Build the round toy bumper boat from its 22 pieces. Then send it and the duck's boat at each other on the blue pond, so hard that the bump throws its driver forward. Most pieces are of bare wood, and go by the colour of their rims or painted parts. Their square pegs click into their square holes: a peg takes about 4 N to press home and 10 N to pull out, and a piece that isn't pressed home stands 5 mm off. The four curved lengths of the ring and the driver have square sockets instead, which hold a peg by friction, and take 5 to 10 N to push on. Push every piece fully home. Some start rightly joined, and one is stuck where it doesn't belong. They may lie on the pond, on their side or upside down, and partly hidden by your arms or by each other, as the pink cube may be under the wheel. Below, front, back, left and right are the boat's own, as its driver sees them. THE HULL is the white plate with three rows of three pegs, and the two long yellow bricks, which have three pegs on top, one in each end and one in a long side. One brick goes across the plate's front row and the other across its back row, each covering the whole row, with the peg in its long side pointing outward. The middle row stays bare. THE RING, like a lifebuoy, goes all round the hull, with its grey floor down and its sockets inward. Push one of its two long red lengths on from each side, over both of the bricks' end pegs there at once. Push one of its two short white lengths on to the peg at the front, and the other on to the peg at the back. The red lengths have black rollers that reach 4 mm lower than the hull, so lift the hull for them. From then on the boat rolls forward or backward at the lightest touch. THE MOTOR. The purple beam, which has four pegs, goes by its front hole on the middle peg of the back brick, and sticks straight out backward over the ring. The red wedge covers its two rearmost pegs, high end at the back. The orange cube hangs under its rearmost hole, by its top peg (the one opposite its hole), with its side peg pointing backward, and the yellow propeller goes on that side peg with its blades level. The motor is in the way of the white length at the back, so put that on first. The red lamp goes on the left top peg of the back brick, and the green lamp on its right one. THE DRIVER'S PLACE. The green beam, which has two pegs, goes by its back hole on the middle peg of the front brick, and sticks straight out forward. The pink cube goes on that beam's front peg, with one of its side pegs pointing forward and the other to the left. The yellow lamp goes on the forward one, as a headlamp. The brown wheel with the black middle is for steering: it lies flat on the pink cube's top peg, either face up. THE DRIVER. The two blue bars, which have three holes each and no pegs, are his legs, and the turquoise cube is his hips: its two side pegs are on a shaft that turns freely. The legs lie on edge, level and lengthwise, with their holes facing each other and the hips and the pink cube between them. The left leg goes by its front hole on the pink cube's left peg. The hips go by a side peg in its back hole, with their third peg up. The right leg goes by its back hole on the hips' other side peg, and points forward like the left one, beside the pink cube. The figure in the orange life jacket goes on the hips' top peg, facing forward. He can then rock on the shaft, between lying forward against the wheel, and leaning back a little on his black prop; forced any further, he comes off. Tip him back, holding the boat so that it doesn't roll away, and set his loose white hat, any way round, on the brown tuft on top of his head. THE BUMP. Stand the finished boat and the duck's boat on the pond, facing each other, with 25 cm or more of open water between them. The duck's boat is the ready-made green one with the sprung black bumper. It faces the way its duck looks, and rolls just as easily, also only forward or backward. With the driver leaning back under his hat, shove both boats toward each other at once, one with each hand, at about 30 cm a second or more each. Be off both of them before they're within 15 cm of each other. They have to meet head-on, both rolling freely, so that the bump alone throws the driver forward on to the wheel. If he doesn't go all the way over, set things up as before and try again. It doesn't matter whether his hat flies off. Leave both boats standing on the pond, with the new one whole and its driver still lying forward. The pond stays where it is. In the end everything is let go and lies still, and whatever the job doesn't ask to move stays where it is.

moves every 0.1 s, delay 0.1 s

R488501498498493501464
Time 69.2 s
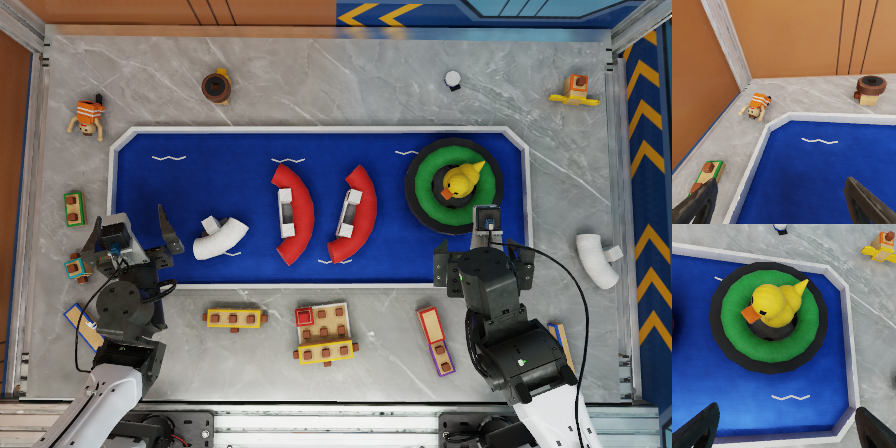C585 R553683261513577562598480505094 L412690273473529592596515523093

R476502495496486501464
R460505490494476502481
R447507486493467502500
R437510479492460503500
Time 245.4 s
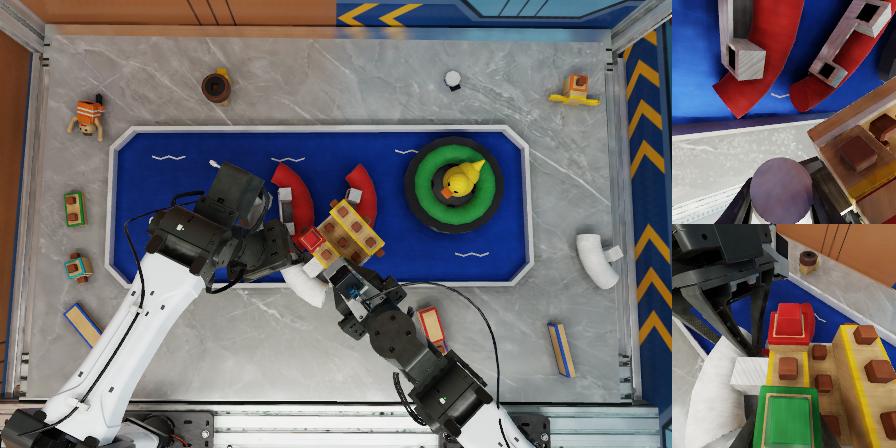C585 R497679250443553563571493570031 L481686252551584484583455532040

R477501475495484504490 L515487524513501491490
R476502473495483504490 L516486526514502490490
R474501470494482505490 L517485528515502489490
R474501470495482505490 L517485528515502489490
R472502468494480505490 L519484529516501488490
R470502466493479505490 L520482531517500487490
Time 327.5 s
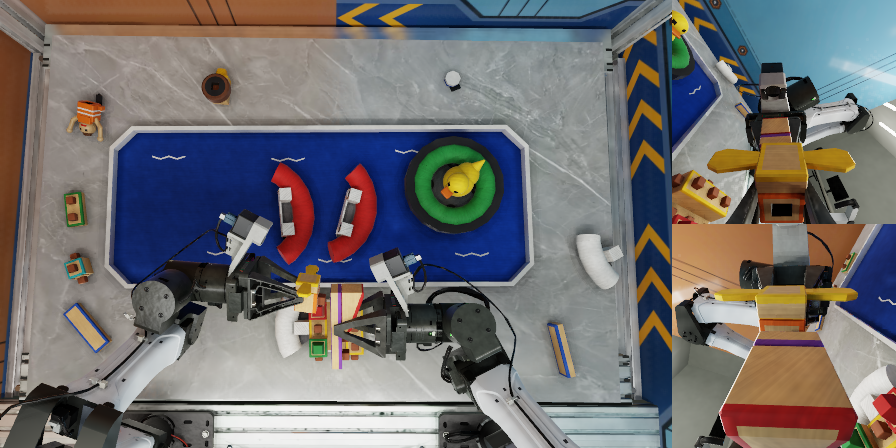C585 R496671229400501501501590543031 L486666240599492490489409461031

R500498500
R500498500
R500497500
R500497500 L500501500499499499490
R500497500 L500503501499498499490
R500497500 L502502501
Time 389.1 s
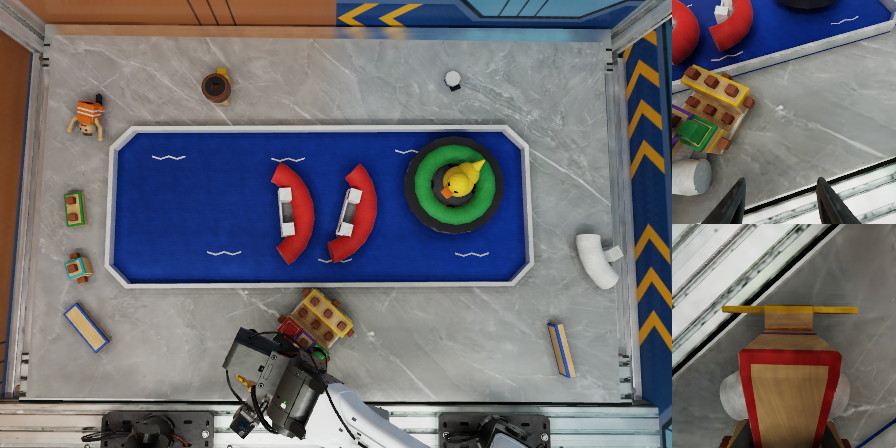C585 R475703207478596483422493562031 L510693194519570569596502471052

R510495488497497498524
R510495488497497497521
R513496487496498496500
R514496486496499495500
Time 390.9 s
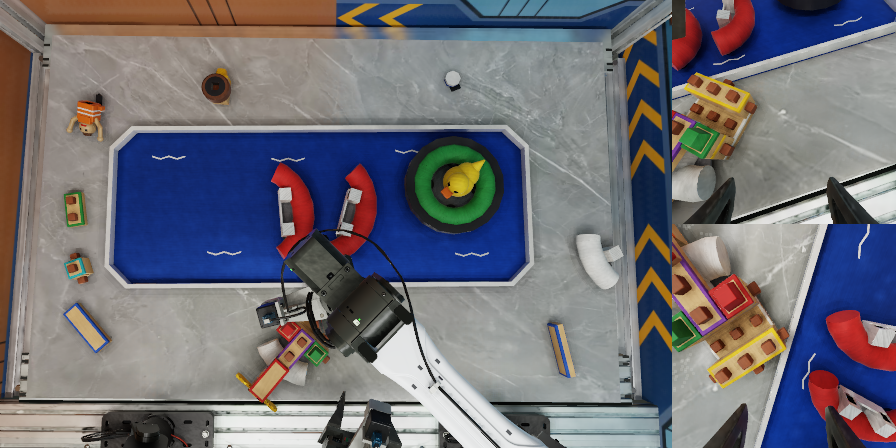C585 R497685245476597502480493598053 L509692200515572568596506472068

R567492530492547496500 L474484553482510518500
R566496527493546497500 L470483554480515517500
R560497518493542498500 L466490553479520514500
R554499512493538499500 L465498550478524511500
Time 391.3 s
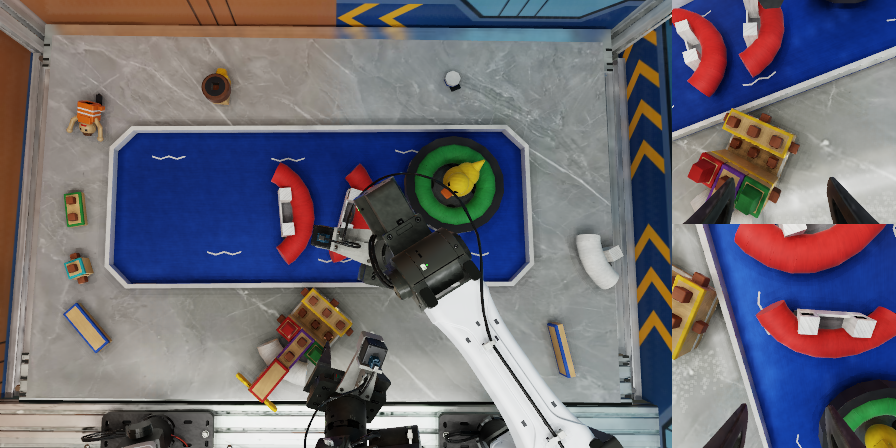C585 R517685261480597510526495596053 L499689222502583555593519468068

R541500503494530499500 L464505546480527506500
R532501497494524500500 L465510544481530503500
R517500489494514500500 L466515539486532498500
R506499483493508500500 L470516538490533494500
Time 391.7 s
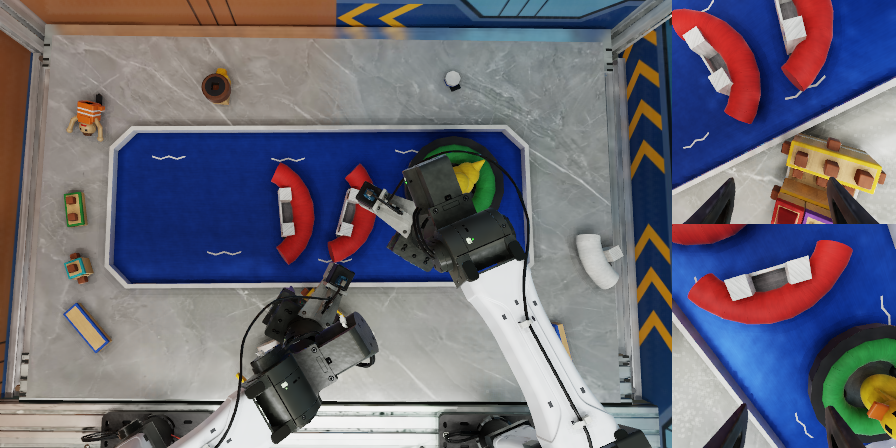C585 R527686266483598514548496588053 L484691238500592539586520453068

R502497481493504500500 L476516530495531491500
R502497481494503500500 L484513527499529488500
R503497482494503500500 L498512518501523489500
R503497482494503500500 L508512513502518490500
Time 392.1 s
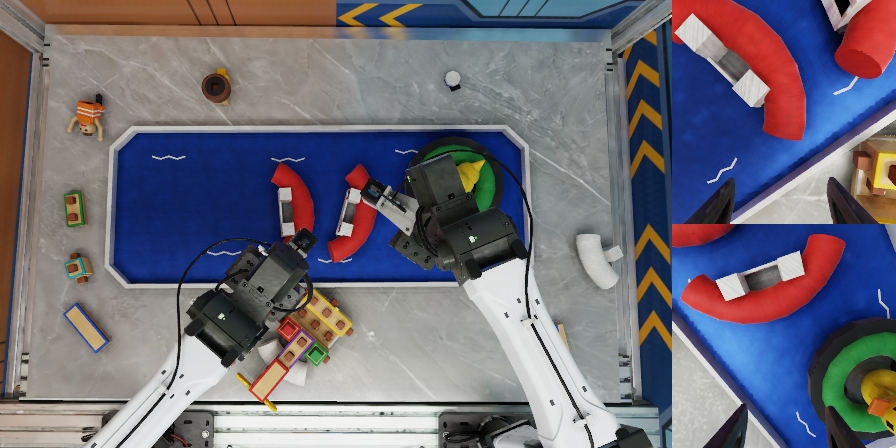C585 R527687267483598514550496586053 L468701250508596527573513433068

R503497482494503500500 L515503507503512491500
R503497482494502500500 L516499503503508492500
R503497482494502500500 L513498500502505494500
R503497482494502500500 L510499499501504495500
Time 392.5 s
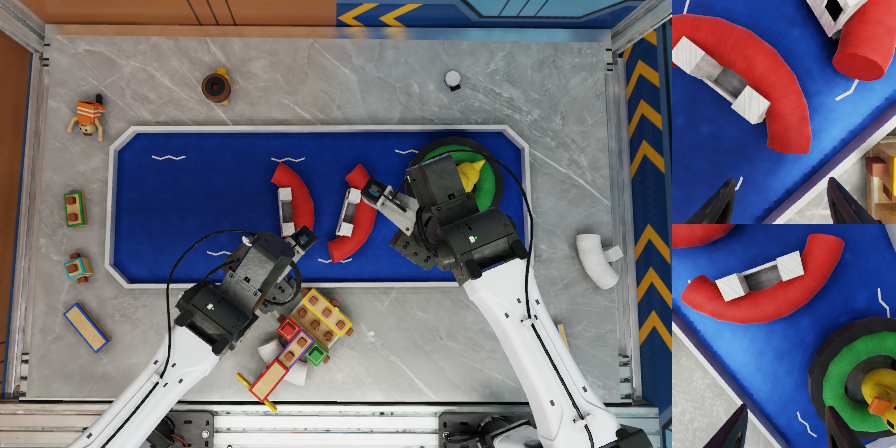C585 R527687267483598514551496586053 L470701252514595529568512428068

R503497482494502500500 L508499499500503495500
R503497483494502500500 L508499499500503495500
R503498483494501500500 L508499499500502495500
R503497483494501500500 L509499498500502495500
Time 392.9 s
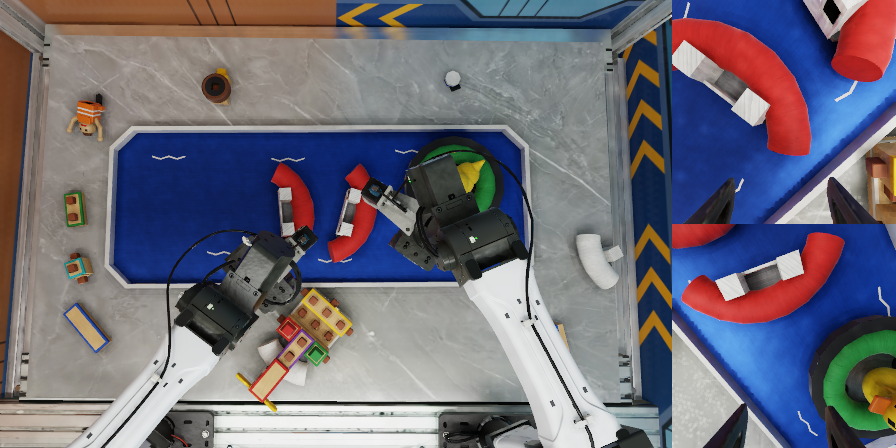C585 R528687266484598514552497586053 L470701252514595529568512427068

R503497483494501500500 L509499498500502495500
R502497483494501500500 L508499499500502495500
R502497484495501500500 L508499499500502495500
R502497484495501500500 L508499499500502495500
R503497484495501500500 L508499499500502495500
R503497484495501500500 L508499499500502495500
R503497484495501500500 L507500499500502495500
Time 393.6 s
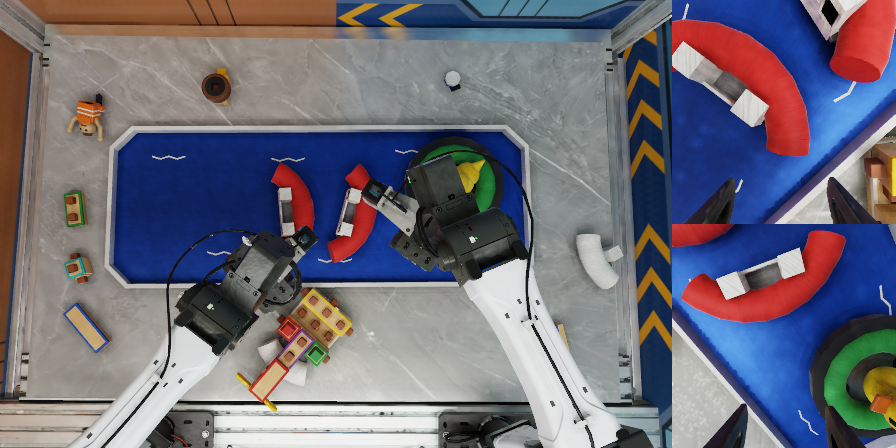C585 R528687266484598513552497586053 L470701252515595529567512427068

R503498484495501500500 L506500499500502496500
R502498484495501500500 L506500499500502496500
R502498486495501500500 L506500498500502496500
R501499488495501500500 L505500498500501497500
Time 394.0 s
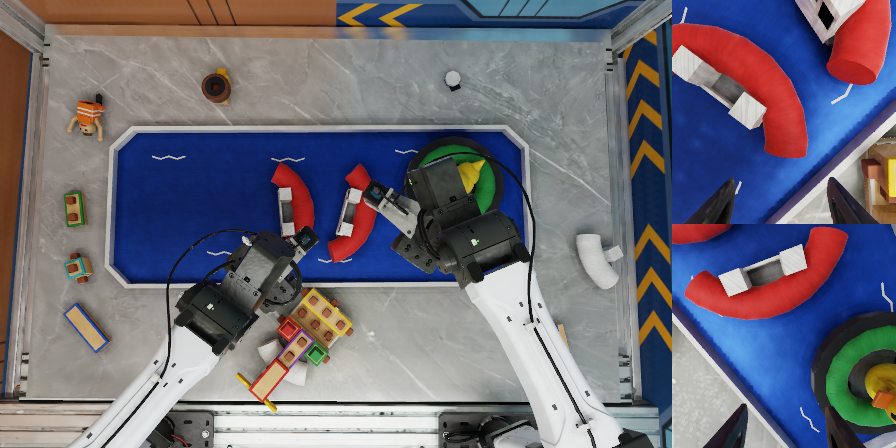C585 R528686265484598513552497585053 L471701252516594529567511427068

R501499488495501500500 L505500498500501497500
R501499489496501500500 L505500499500501497500
R500499490496501500500 L504500499500501497500
R500499490496501500500 L504500499500501497500
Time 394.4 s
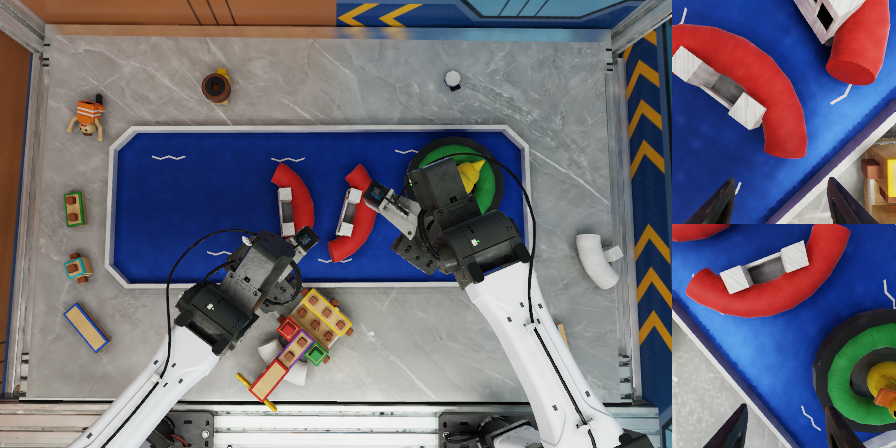C585 R528686265484598512552498585053 L471701252516594529567511427068

R500499490496500500500 L504500499500501497500
R500499490496500500500 L505500499500501497500
R500499491496500500500 L505500499500501497500
R500499491497500500500 L504500499500501497500
R500499491497500500500 L503500499
R500499491497500501500 L503500498
R500499491497500500500 L503500498
R500499491497500500500 L503500498
R500499491497500500500 L503500499
R500499491497500500500 L503499499
R500499491497500501500 L505507501500501497500
R500499491497500501500 L506514503500502497500
R499499493 L506520505500502497500
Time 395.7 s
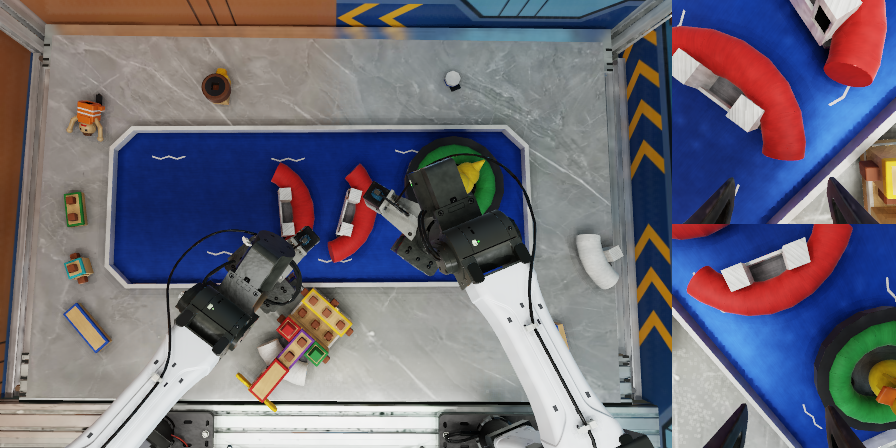C585 R529686264484598511552498585053 L472702252517594529567510426068

R499500494 L506522506
R499500494 L506519507
R499500495 L506515508
R499500495 L505511507
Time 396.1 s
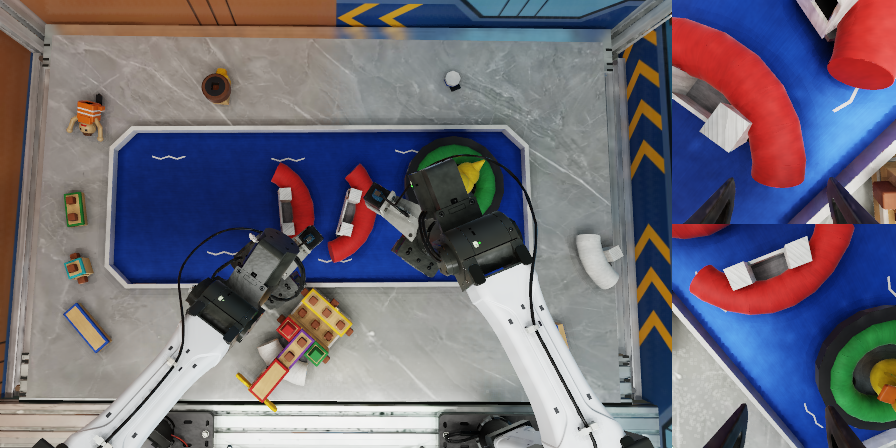C585 R529686264484598511552499585053 L473708253517595528566510425068

R499500495 L505510505
R499500495 L504509505
R499500495 L504510504
R499500495 L503509503
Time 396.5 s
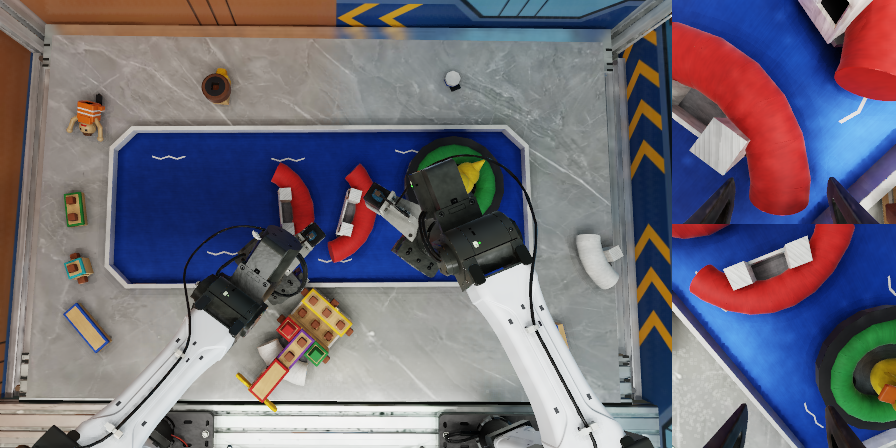C585 R529686263484598511552499585053 L474711255518594528566510425068

R499500495 L503504502500499498500
R500500497 L504499501501499499500
R500500498 L503498501
L503498501
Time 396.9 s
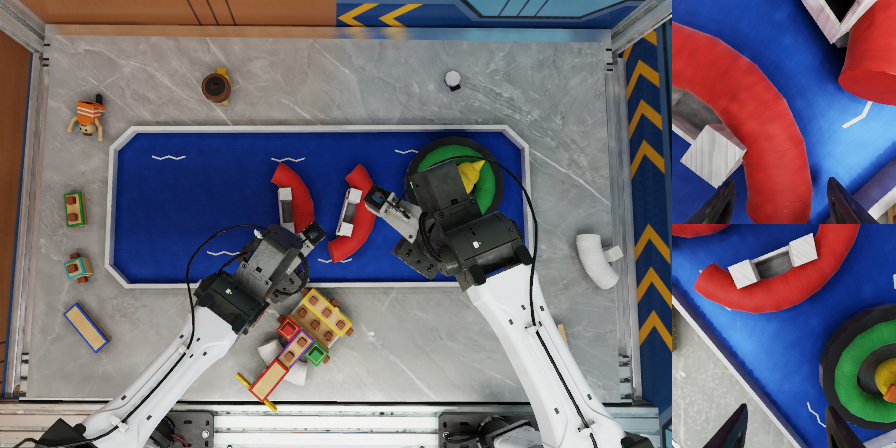C585 R528686263484598510552500585053 L474712255518594528566510425068

L502498501
L502498501
L503498501
L503498501
L502498501
L503498501
L503498501
L502498501
L503498501
L503498501
L503498501
L503498501
L502498501
L502498501
L502498501
L502498501
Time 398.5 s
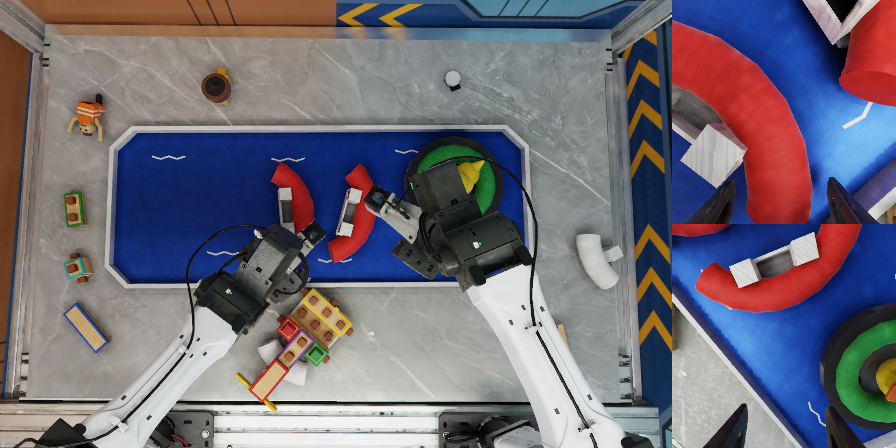C585 R528686262483598509552501585053 L474712255518594529567510426068

L502498501
L502498501
L502498501
L502499500
L501499500
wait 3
L500499500500500499460
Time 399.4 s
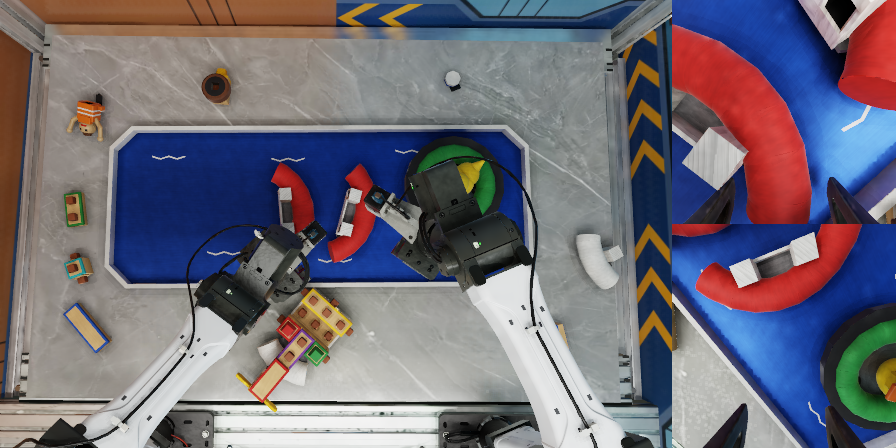C585 R528686262483598509552501585053 L474712255519594529567510426068

L500499500500500499460
L500499500500500499460
L500499500500500500460
L500499500500500500460
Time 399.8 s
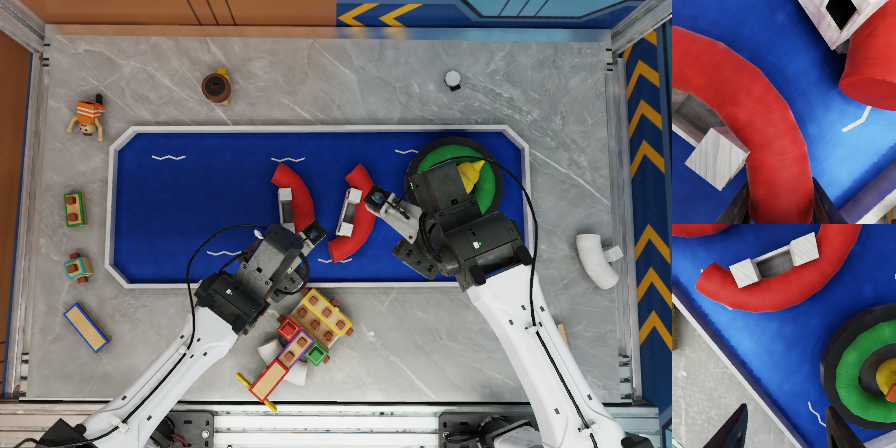C585 R528686262483598509552501585053 L474712255519594529567510426040

L500499500500500500460
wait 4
R492490500504494502505 L498488501500502499490
R484480500508487505505 L497476502500503499490
R476471496513476507500 L491461506501511498490
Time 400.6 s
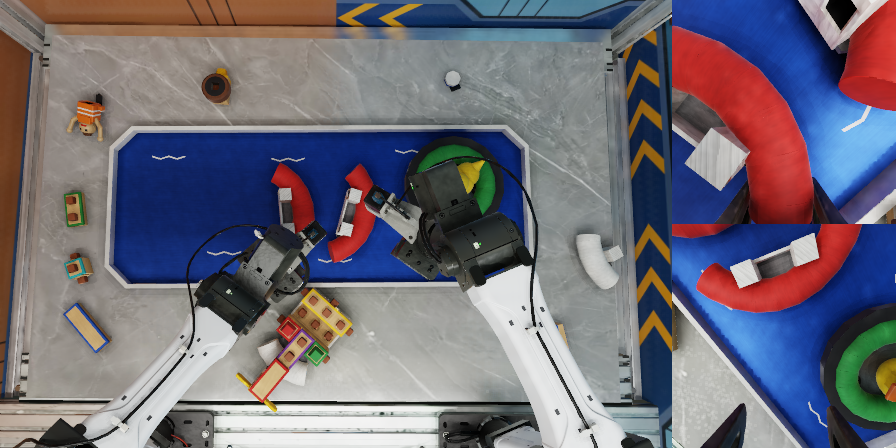C585 R527685262482598510550500586058 L474712255518594528566509426040

R470466494517467508500 L485448510502518496490
R466465492522460508500 L484436504498520489490
R463467492525455508500 L486431491492520484490
R461473491528453508500 L500444464483527478490
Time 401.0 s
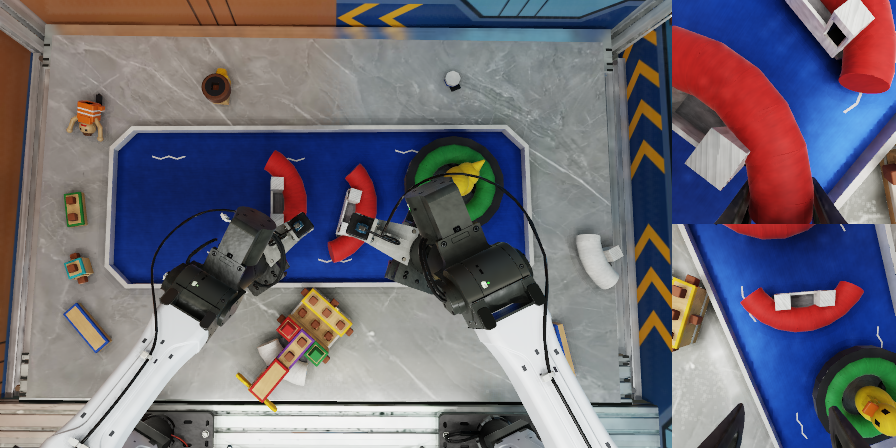C585 R520675258471594518525489596058 L469698259526593526559506420040

R460476492531451508500 L510458442477533474490
R460483490534452508500 L516480433476536473490
R460486490537452508500 L517490434477535472490
R461492489539454508500 L516490449484529473490
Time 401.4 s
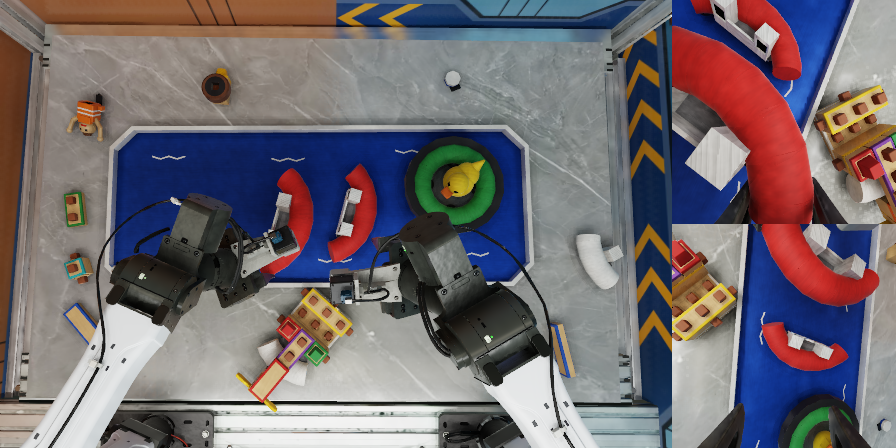C585 R511670252455586524483466592058 L469687248548588499536480409040

R462495490540456508500 L514492461489523475490
R466498492538462508500 L511493474493515482490
R469499495535467508500 L510492485497510488490
R473501504528477506500 L508493491498506492490
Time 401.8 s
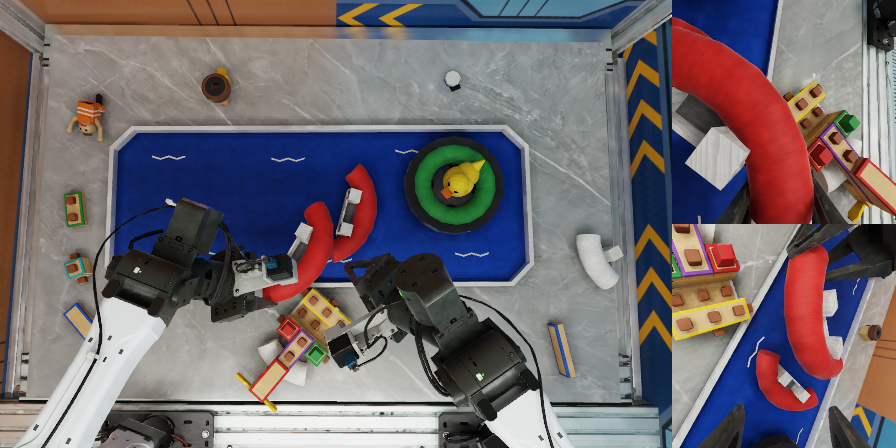C585 R503675244439575526451438561058 L472685238561577482511469406040

R475503512521485504500 L506494493498504493490
R481496514514492504500 L505495494497503494490
R487493513509496504500 L504495494497502494490
R492495510505498503500 L504496494497502495490
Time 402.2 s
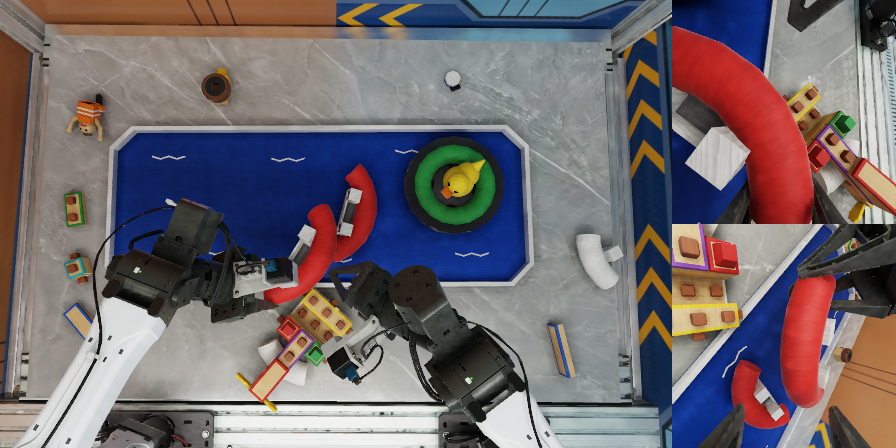C585 R499675245433569529447429546058 L472685238562576481510469405040

R493498508504498502500 L504496494497502495490
R494499507503498502500 L504496494497502495490
R494499507503498501500 L504496494497502495490
R494500507503499501500 L504496494497502495490
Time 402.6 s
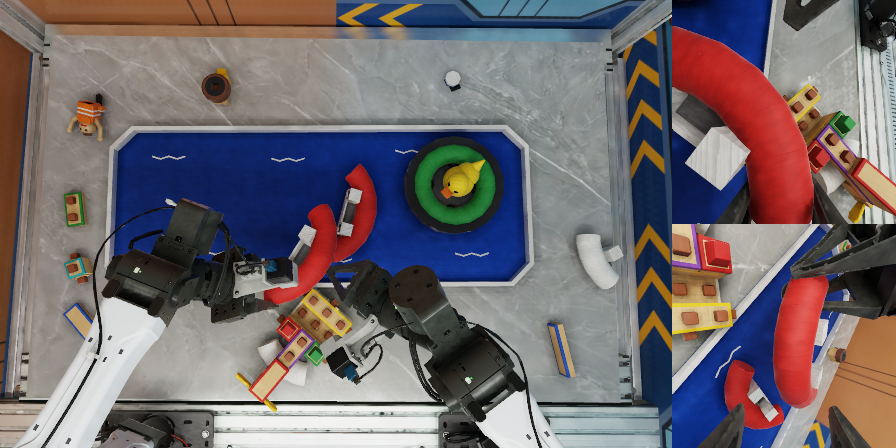C585 R499674246433568529447428545058 L473685238562576481509469405040

R494500506 L504496494497502496490
R495500507 L502498495497501497490
R495500507 L501499497
R495501507
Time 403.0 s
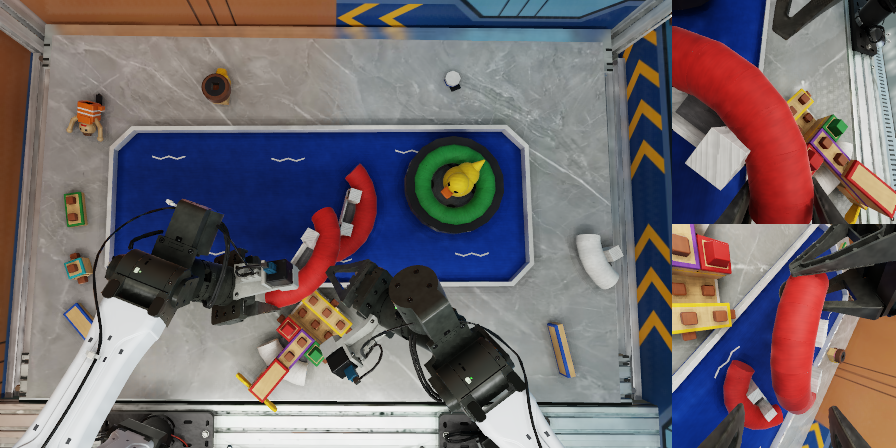C585 R499674246432568530447428545058 L473684237564574479507467406040

R495501507
R495501507
R495501507
R495501506
